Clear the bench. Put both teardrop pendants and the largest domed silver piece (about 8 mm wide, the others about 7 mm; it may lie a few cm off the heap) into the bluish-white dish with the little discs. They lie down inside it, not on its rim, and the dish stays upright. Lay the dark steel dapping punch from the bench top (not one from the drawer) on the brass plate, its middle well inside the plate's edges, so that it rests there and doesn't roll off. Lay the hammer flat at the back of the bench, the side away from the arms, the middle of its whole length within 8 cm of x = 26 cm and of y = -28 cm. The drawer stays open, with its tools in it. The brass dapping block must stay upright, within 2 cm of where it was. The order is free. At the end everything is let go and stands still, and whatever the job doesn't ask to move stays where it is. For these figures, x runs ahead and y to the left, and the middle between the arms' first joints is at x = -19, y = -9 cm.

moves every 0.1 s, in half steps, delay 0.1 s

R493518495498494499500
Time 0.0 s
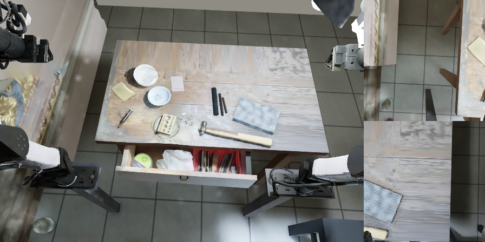C563 R614644371502586551600500497092 L391648378501590543600499500092

R487534489498490499500
R477554481498482499494
R467562475503474499495
R447576469500464500493
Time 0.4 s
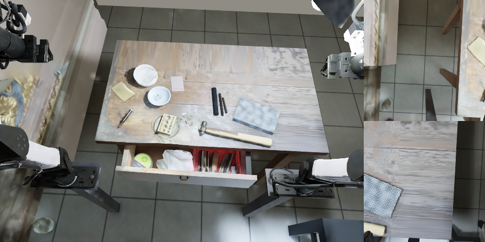C563 R613653368500588547600500500088 L391648378501590543600499500092

R435586467500458500495
R415584470497456501492
R399574473498456499494
R383552482498458499493
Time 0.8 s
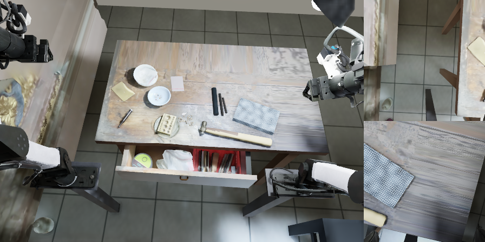C563 R602669362490590542598501521079 L391648378501590543600499500092

R379538486498462499495
R379522493498468499492
R377514497497472497494
R376514500495474496493
